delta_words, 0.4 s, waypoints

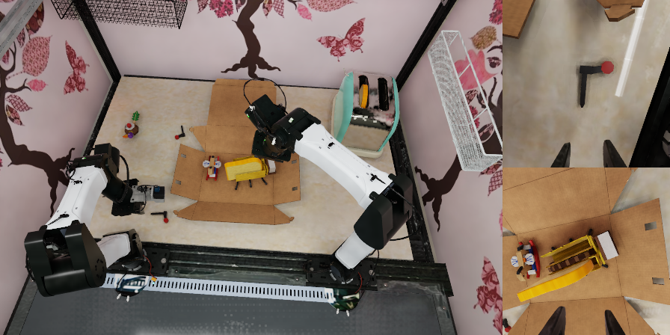R 57 711 461, -12 92 38, 98 17 -11, 32. L -320 844 340, 22 97 0, 9 -3 -100, 27. Camera 915, 2 87 50, 100 -2 0

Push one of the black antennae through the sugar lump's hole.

R left 8 up 11 away 7 tipaway 16 ccw 16 tipright 9 open 1 L right 7 down 18 away 4 tipaway 2 cw 1 tipright 2 close 1
